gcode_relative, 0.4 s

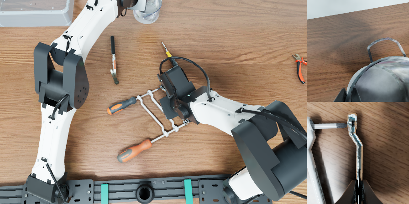R 277 -83 16, 35 16 -92, 41 -91 0, 8. L 594 35 131, 64 -13 -76, -19 -98 1, 7. Camera -19 -32 841, 34 1 -94, -1 -100 -2

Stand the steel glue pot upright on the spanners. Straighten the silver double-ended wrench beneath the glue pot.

T1 G91 G1 X2.9 Y-6.8 Z2.8 A-0.2 B-0.1 C2.7 S0.0
T2 G91 G1 X-0.2 Y0.1 Z-0.7 A-0.1 B0.0 C-0.1 S0.0
